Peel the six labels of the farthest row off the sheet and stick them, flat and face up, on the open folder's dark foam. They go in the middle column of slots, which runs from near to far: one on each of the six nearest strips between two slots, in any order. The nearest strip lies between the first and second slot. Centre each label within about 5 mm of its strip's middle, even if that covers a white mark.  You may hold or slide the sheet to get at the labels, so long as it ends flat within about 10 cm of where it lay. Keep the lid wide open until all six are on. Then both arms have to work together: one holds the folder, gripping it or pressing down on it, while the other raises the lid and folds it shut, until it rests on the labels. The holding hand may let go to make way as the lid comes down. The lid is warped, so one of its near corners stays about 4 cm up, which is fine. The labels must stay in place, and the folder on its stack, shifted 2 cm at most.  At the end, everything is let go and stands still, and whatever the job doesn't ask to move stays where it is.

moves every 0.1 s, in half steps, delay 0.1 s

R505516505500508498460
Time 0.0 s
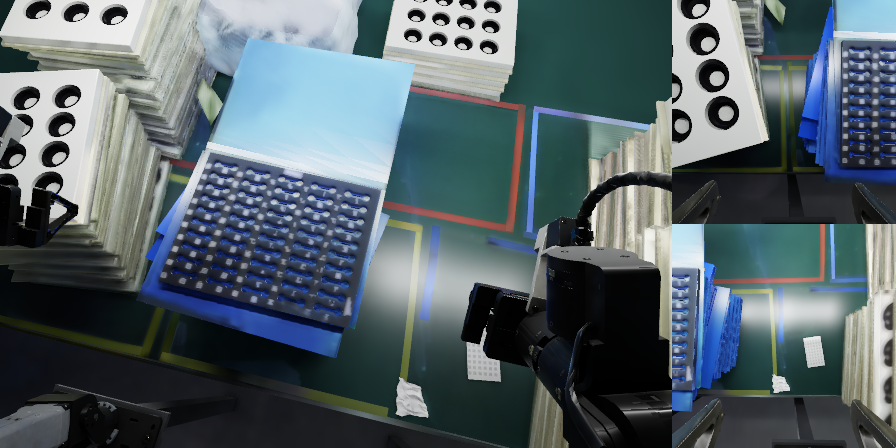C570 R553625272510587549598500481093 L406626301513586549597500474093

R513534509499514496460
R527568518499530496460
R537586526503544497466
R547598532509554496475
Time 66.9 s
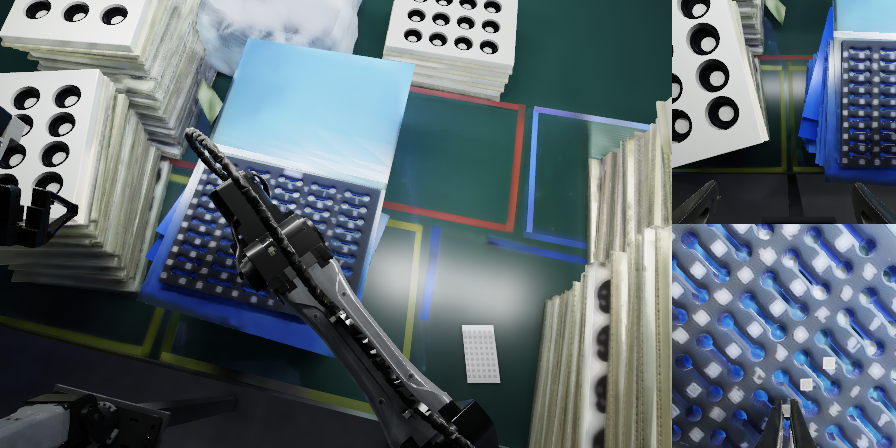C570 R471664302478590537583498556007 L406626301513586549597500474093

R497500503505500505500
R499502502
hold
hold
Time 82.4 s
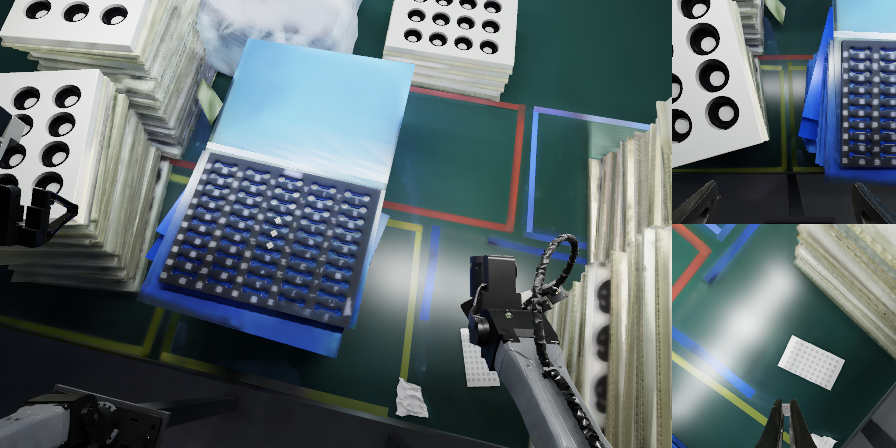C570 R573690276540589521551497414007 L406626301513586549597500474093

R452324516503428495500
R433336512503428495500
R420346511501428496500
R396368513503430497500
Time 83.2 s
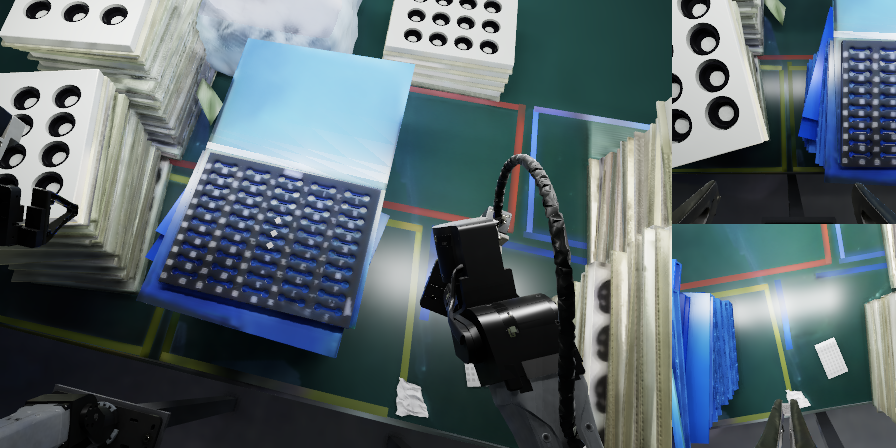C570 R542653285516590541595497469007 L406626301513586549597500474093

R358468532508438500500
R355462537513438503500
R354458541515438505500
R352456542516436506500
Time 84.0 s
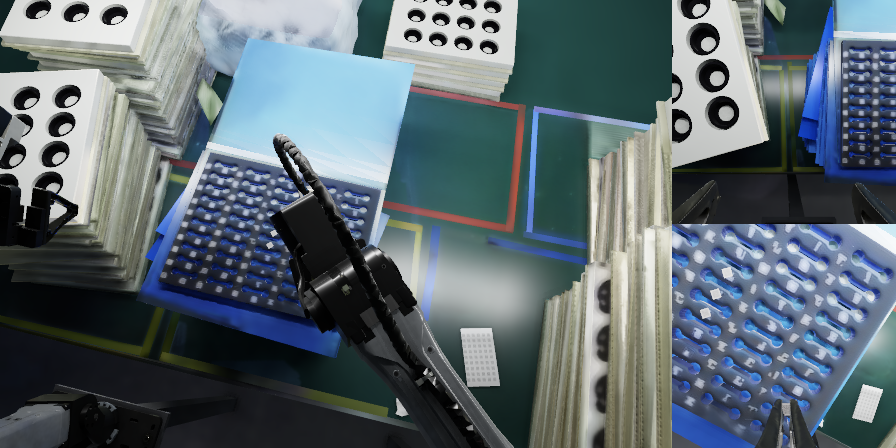C570 R493655292488592538594498535007 L406626301513586549597500474093

R382474530514456509500
R414482520512472507500
R435482520512484507500
R457478518512492507500
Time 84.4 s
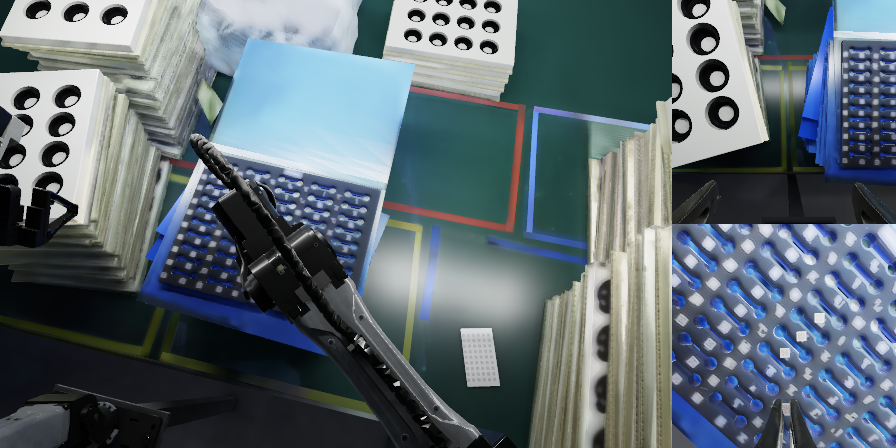C570 R475659295480592535584498554007 L406626301513586549597500474093

R472474519514496509500
R479468517514498509500
R484464518515500511500
R486464518515500511500
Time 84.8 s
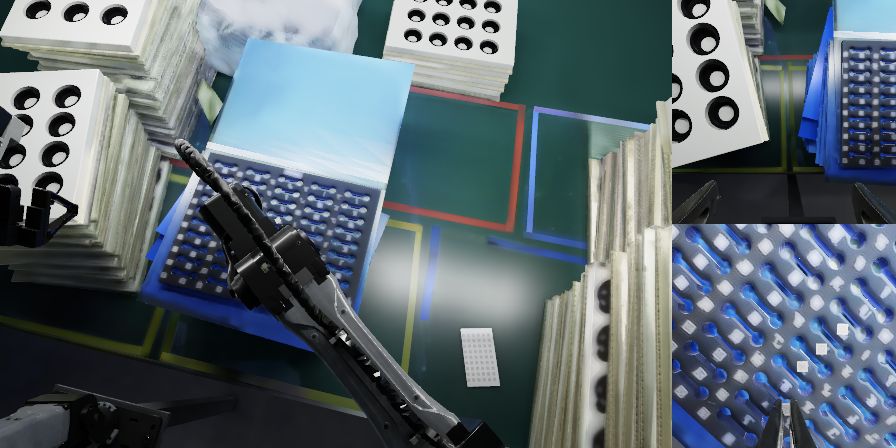C570 R472661295480592533583498555007 L406626301513586549597500474093

R486464518515500511500
R488466517514500509500
R489464515513500509500
R489464515513500509500
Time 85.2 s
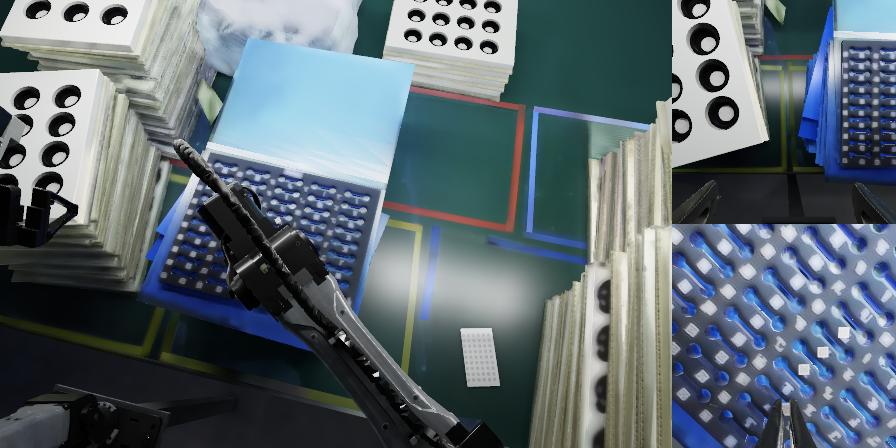C570 R471661296479592534583498556007 L406626301513586549597500474093

R491466514512500507500
R493468512510500508500
R496472507508500506500
R499474504507500504500
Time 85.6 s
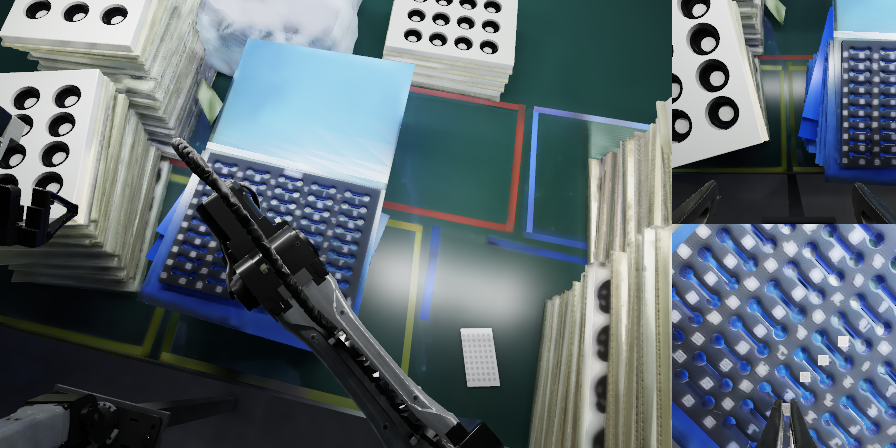C570 R470660297477590536583499556007 L406626301513586549597500474093

R500476502505500503500
R502478501
R502480500
R504488499
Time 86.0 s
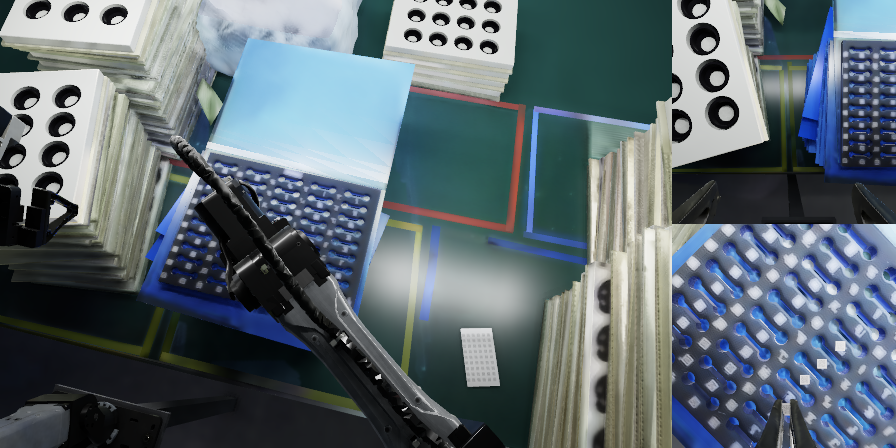C570 R469658298475589538583499556007 L406626301513586549597500474093

R503496497
R503504497
R505506497
R504506499
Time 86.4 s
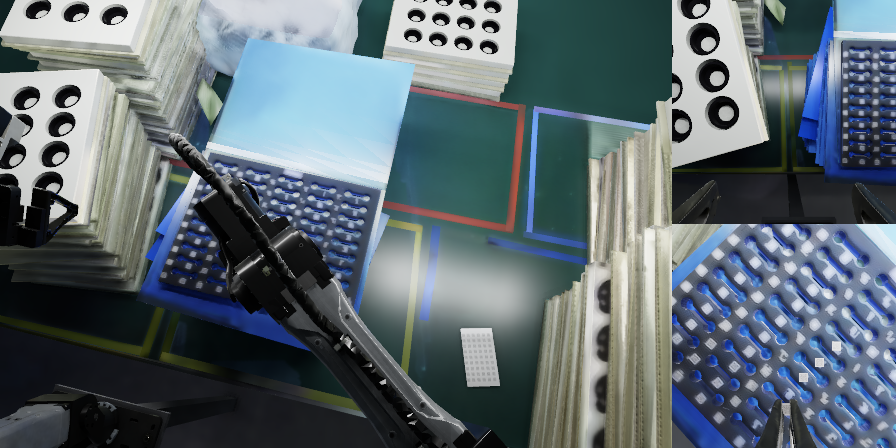C570 R469656298475588539583499556007 L406626301513586549597500474093

R502506500
R502504500
R500504502
hold
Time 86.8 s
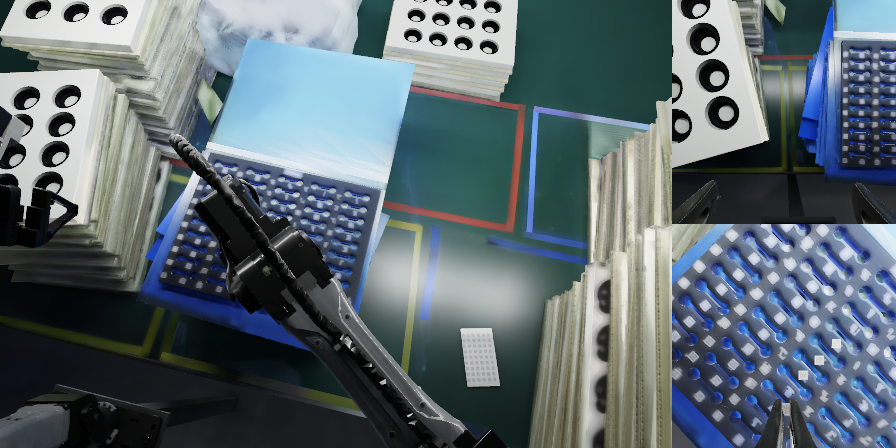C570 R470656297475589539583499556007 L406626301513586549597500474093

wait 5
R500504500
R500504500
R502512500
R502520500
R502530500
R501536498
R502530500
R500520500
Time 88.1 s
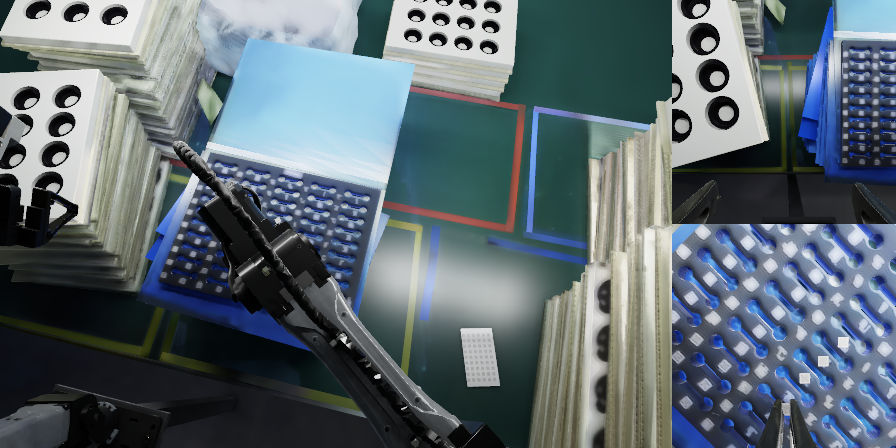C570 R470661297477590537583499556007 L406626301513586549597500474093

R499510502505500505500
R499504502505500505500
R499498502505500505500
R500500502
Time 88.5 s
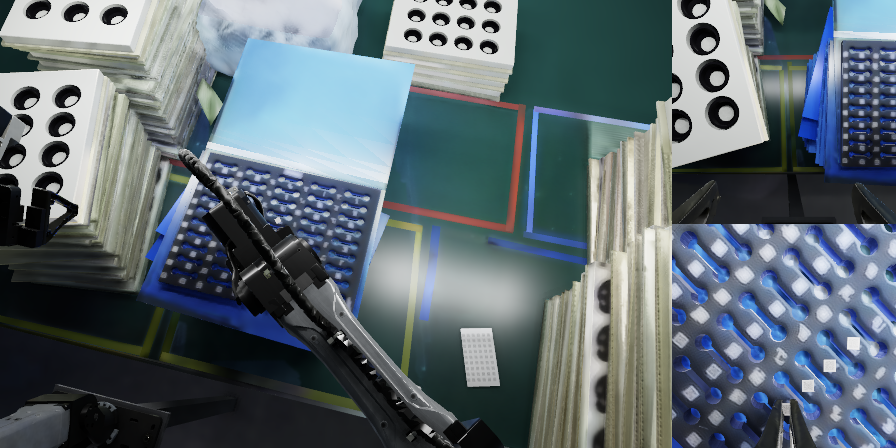C570 R470665297477590537583499556007 L406626301513586549597500474093

R502500500
hold
hold
hold
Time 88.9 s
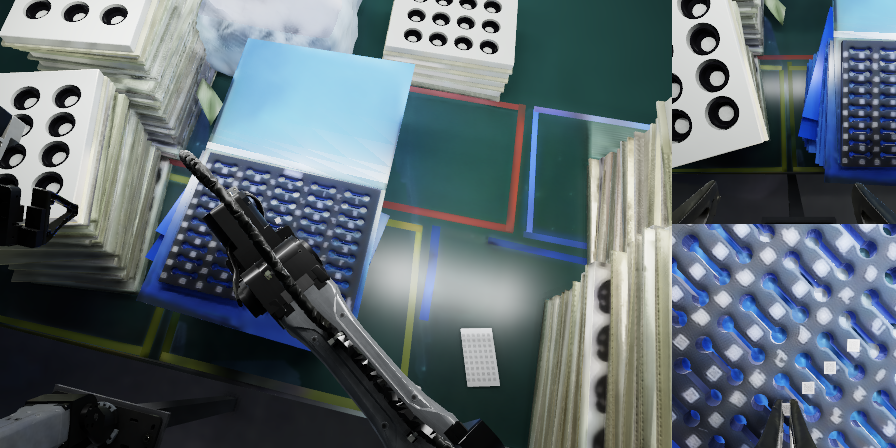C570 R470665297476589538583499556007 L406626301513586549597500474093

R501500498502500501512
R501500498502500501512
R501488498502500501508
R501474498503500503500
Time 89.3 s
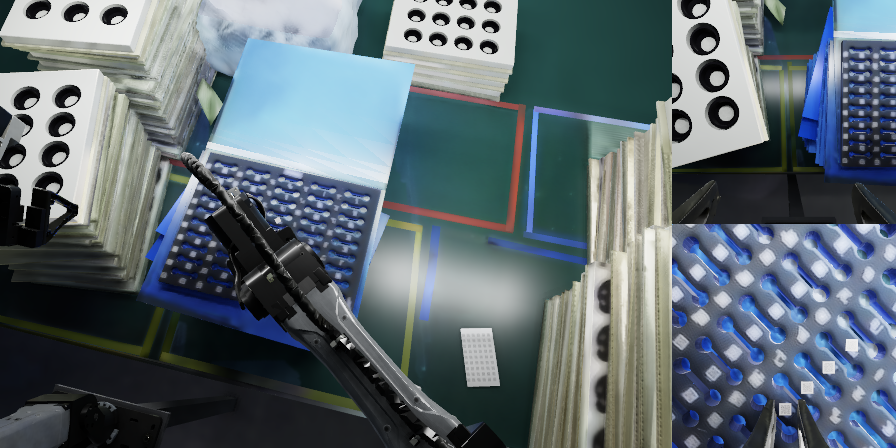C570 R470665297475589539583498556018 L406626301513586549597500474093

R500470498500500500500
R498468500495500497500
R498474500495500497500
R500498500492500494500
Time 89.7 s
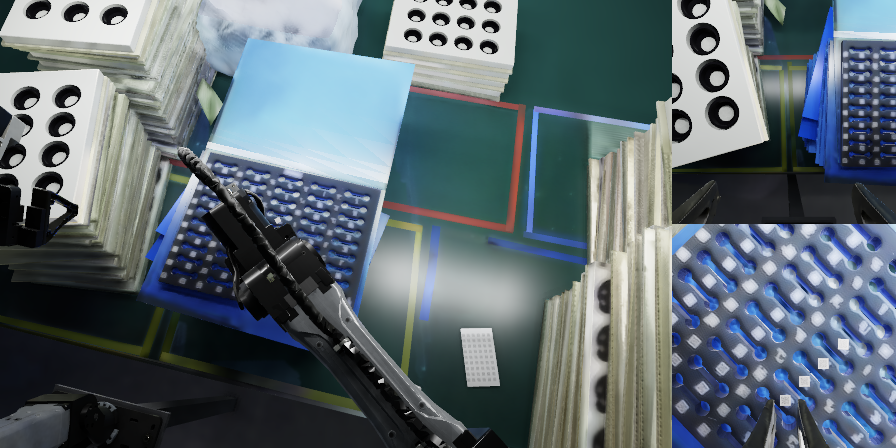C570 R470659298474587541583499556018 L406626301513586549597500474093

R504538493487500491500
R504546493485500489500
R501540498488500493500
R500536498490500494500
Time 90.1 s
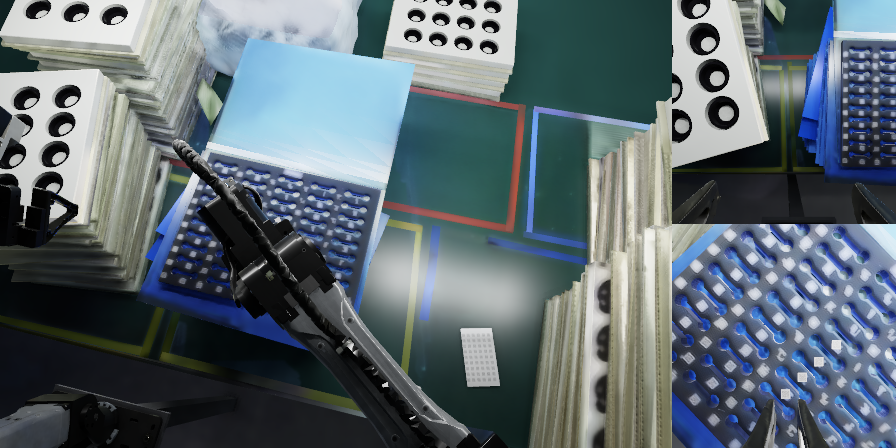C570 R470658298475588540583499556018 L406626301513586549597500474093

R498530500493500496500
R498528500493500496500
R498528500493500496500
R498526500493500496500
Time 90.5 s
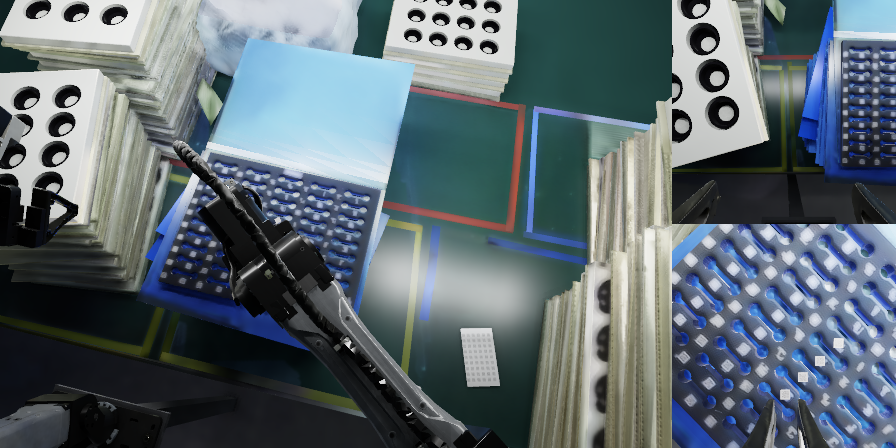C570 R470659297476589539583498556018 L406626301513586549597500474093

R498516500
hold
R498492500
R498492500
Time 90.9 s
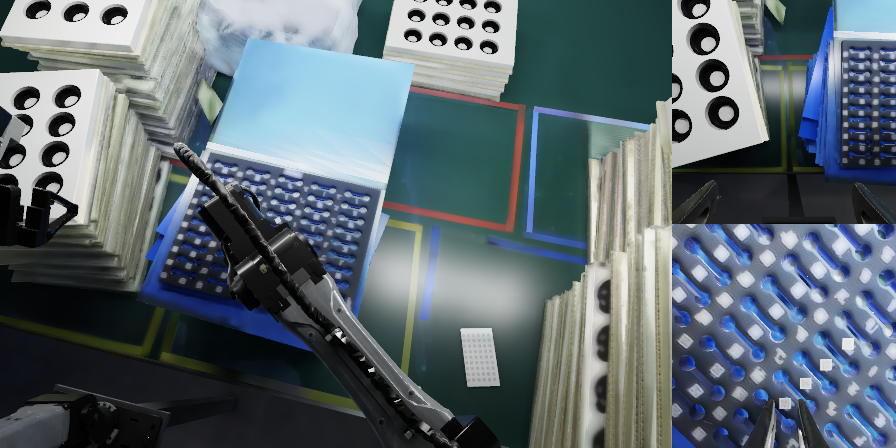C570 R470663297478591536583498556018 L406626301513586549597500474093

R498494499
R500496498
hold
hold
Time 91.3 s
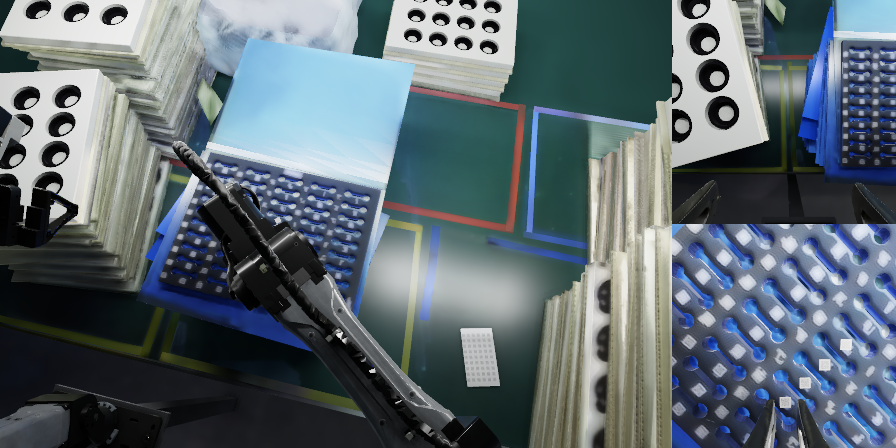C570 R470662298478590537583498556018 L406626301513586549597500474093

hold
R500502500500500500482
R500504500500500500482
R500508500498500499494
R500514500
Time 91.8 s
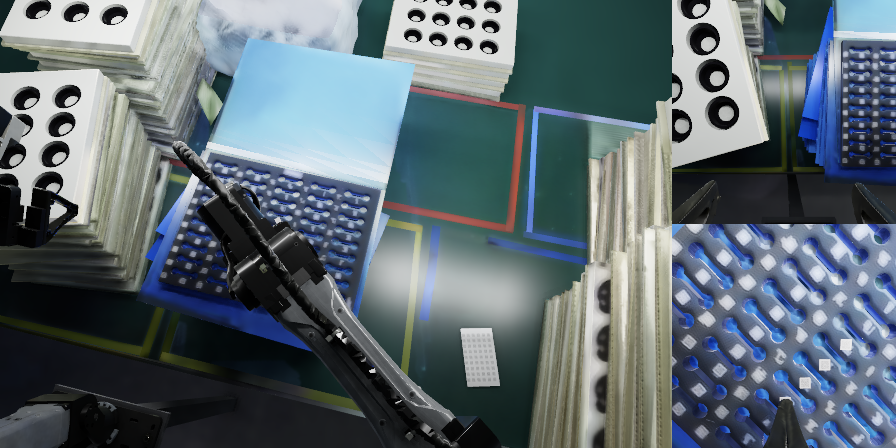C570 R470662298478590537583498556000 L406626301513586549597500474093

R500518500
R498522500495500497500
R500528500
R501530498495500495500
R501526498
R501522498
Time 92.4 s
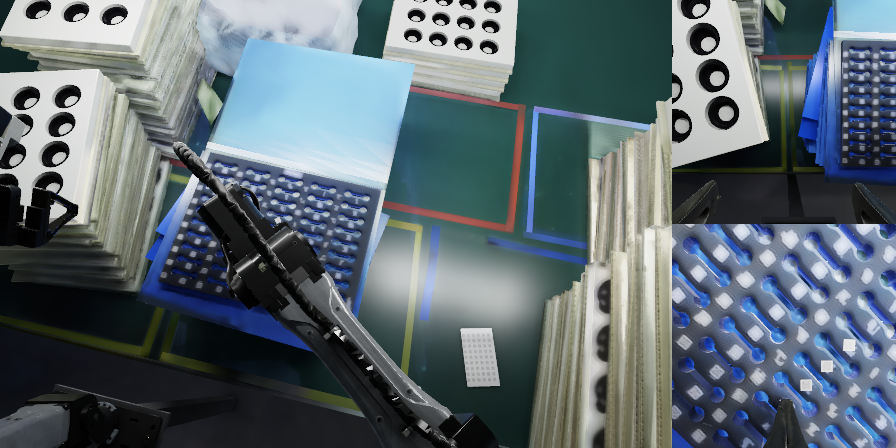C570 R470663297478591536583498556000 L406626301513586549597500474093

R501522498
R501522498
R501522498
R501522498
R501520498
R501516498
R501514498
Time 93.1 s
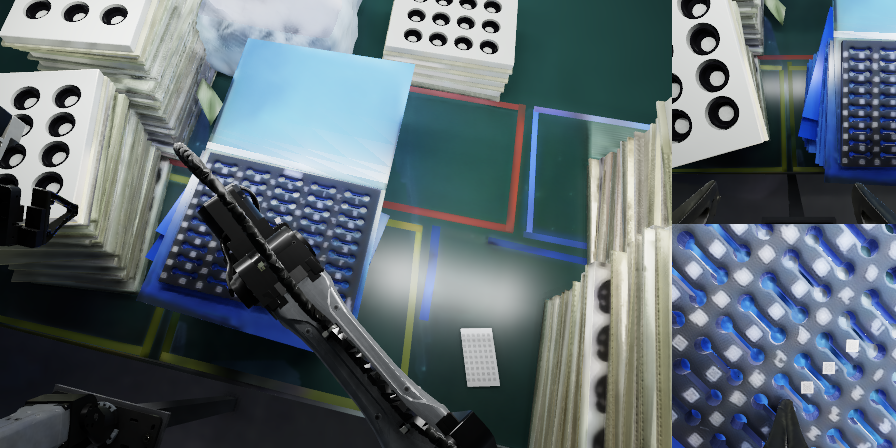C570 R470664297479591535583498556000 L406626301513586549597500474093

R501512498
R500500500500500500500
R500488500502500501500
R500478500503500505500
R501466498506500507500
R501452498508500508500
R503440495511500510500
R515430494513506509520
R529422491512512507520
R563416487512526507514
R595416483512538507500
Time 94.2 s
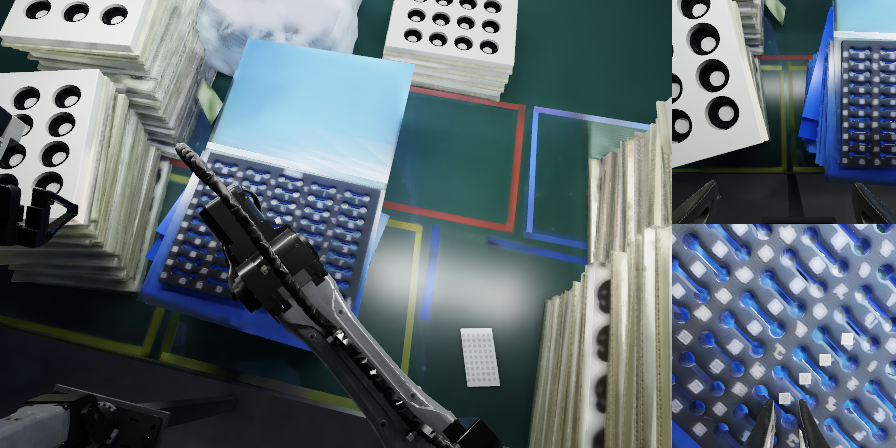C570 R471662296478591536584498554019 L406626301513586549597500474093

R637428480512552505500
R658434483514562505500
R667444483515566505500
R663450486515568505500
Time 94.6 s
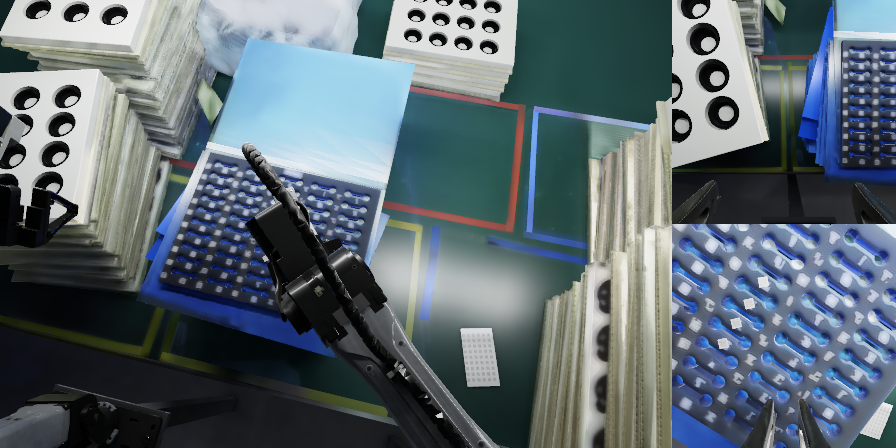C570 R491657292488591540594498533019 L406626301513586549597500474093

R661456486517568504500
R661458486517568502500
R663460484517568502500
R664462481516568500500
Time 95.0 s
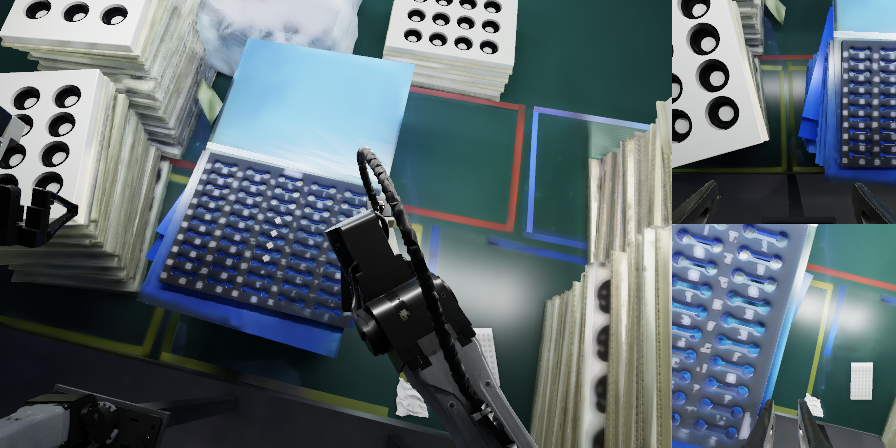C570 R518656289503590543600497500019 L406626301513586549597500474093

R665468477514566499500
R664474473514566497500
R659496470511564495500
R655516469511564495500
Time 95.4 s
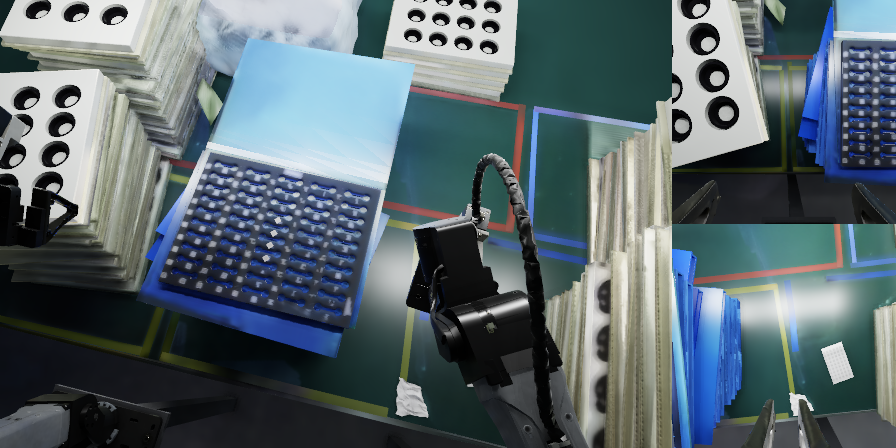C570 R544655286518589542594497466019 L406626301513586549597500474093

R636548474511564495500
R619566484515562494500
R593586494517562494500
R581594503520564491500
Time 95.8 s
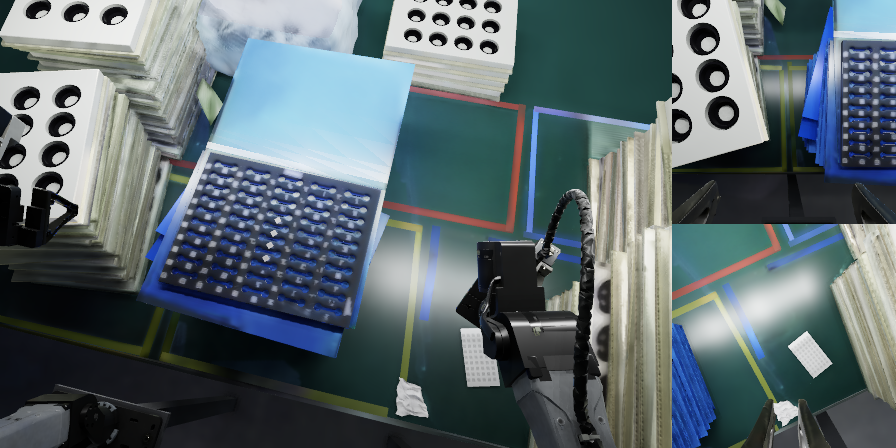C570 R566669278531590530578494438019 L406626301513586549597500474093

R567606513522566491500
R563616516520568489500
R560618517522570489500
R558616519523572486500
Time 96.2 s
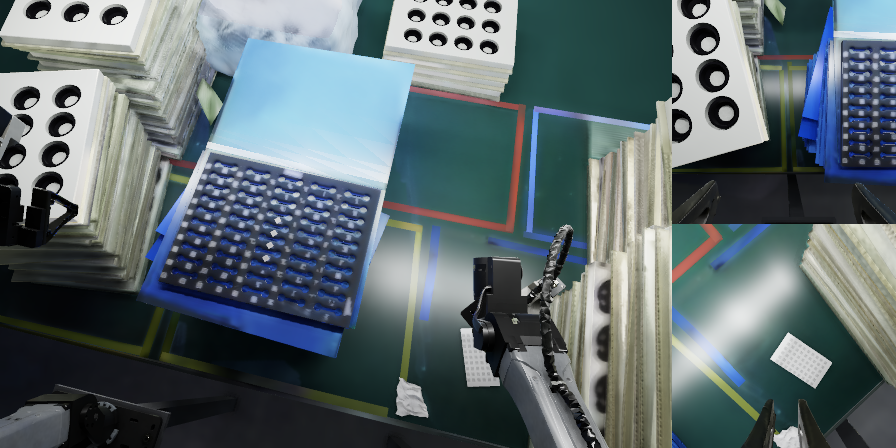C570 R574692274541589518556490418019 L406626301513586549597500474093

R554616520523572486500
R548618519523572484500
R540604519521566485500
R532586523521560485500
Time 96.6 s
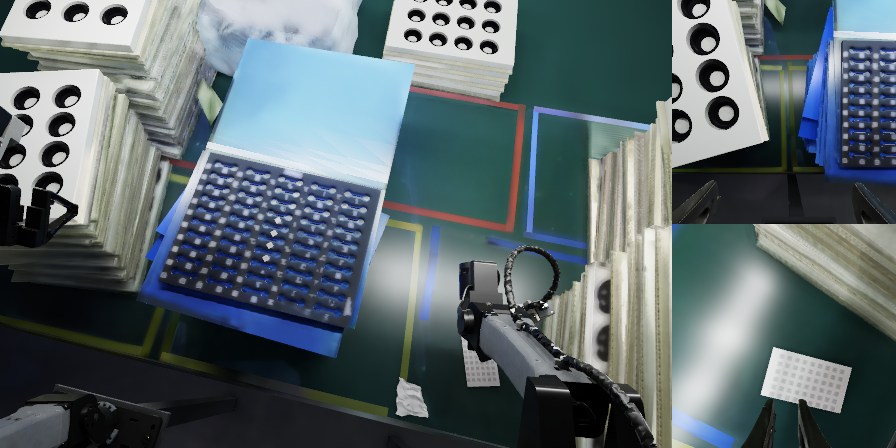C570 R580716272548588503527489404019 L406626301513586549597500474093

R528552532523544486500
R526534533521532487500
R524516523516520488500
R521508520512512489500
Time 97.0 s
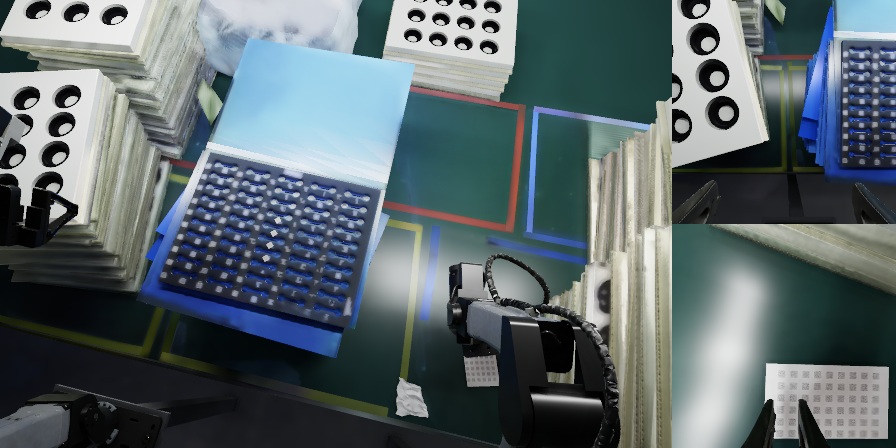C570 R581730272549587497507493401019 L406626301513586549597500474093

R521498518507508488500
R518494516505506488500
R519490512504504489500
R517486510504504489500
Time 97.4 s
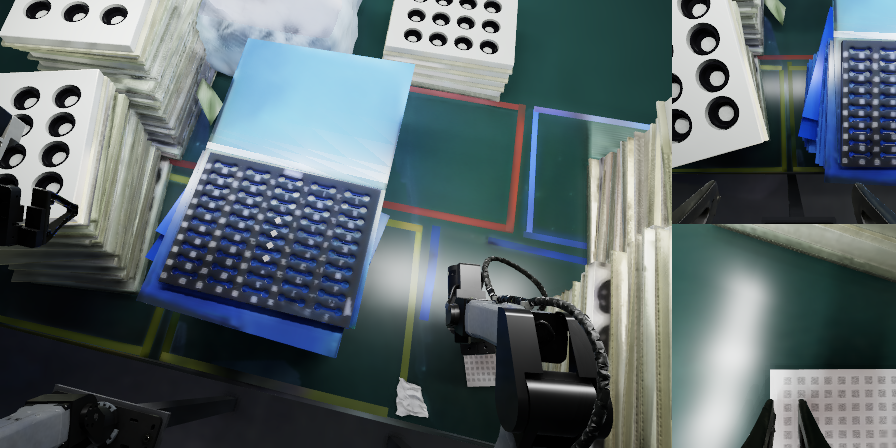C570 R582732273550587498504496400019 L406626301513586549597500474093

R516484508504504489500
R518484506502504489500
R516486506502504491500
R514486507500502492500
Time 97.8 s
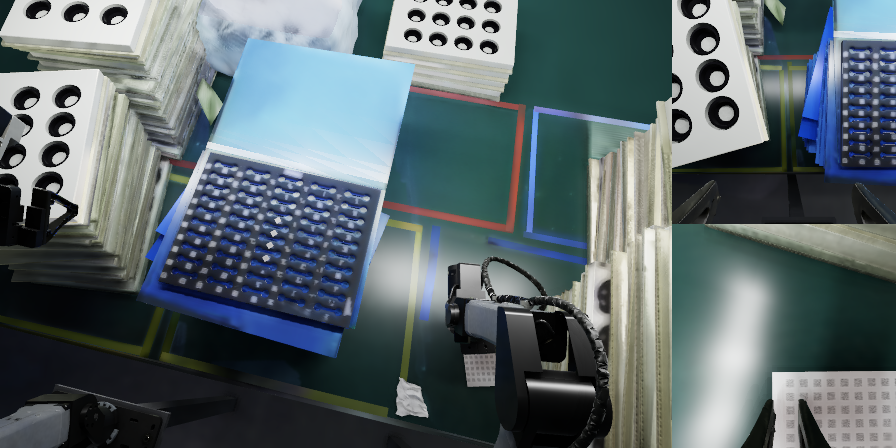C570 R582732274551586499503497400019 L406626301513586549597500474093

R511490504
R506492501
R503496495
hold
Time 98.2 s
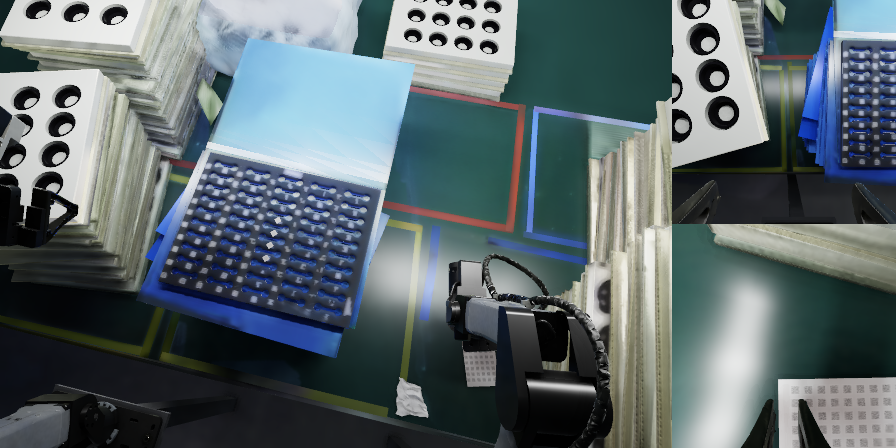C570 R584731275554584499503497400019 L406626301513586549597500474093

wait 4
R498504500
R495510497
R492516494502498501500
R492522492502496501500
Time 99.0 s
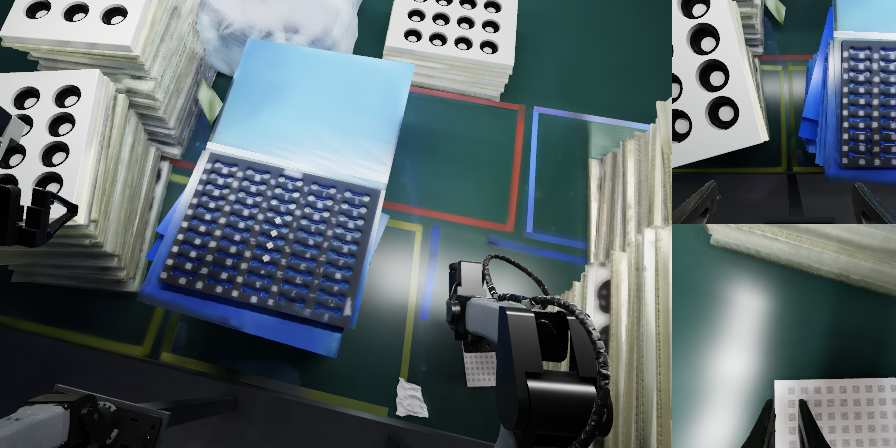C570 R584731274554584498502496400019 L406626301513586549597500474093

R491524490
R492522492
R494520493
R494518491
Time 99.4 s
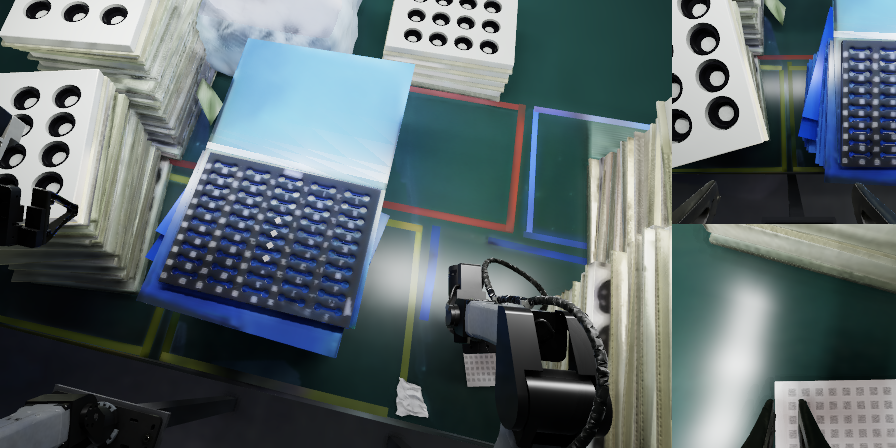C570 R584732274554584500502498400019 L406626301513586549597500474093

R493516489
R493516487496496501500
R493516487494496501500
R495514489
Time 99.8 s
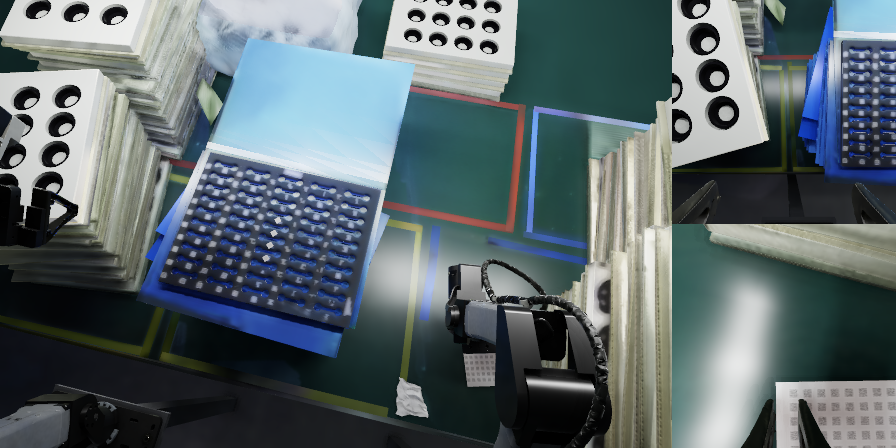C570 R584733274554584500502499400019 L406626301513586549597500474093

R495510495
R496508501
R496508501
R496510501
